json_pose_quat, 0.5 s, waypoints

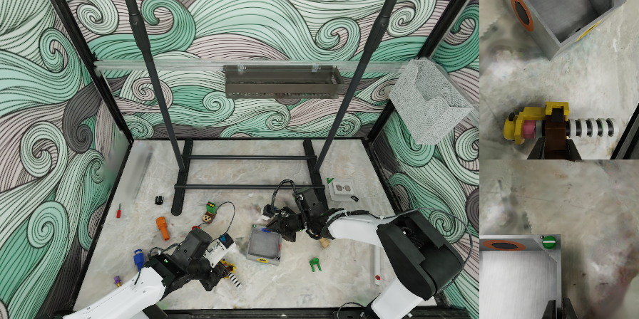R 286 -43 44, 15 70 -70, 98 -21 0, 4. L 144 116 59, 15 -57 -81, -74 -60 29, 15. Camera -52 74 844, 63 -1 -78, -1 -100 1
{"right": {"position": [0.286, -0.043, 0.044], "rotation": [0.244, -0.718, -0.577, -0.302], "gripper": 0.004}, "left": {"position": [0.144, 0.116, 0.059], "rotation": [0.247, 0.875, -0.371, 0.190], "gripper": 0.015}}

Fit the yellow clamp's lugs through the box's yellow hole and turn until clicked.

{"right": {"gripper": 0.000}, "left": {"position": [0.140, 0.075, 0.065], "rotation": [0.326, 0.752, -0.508, 0.265], "gripper": 0.000}}
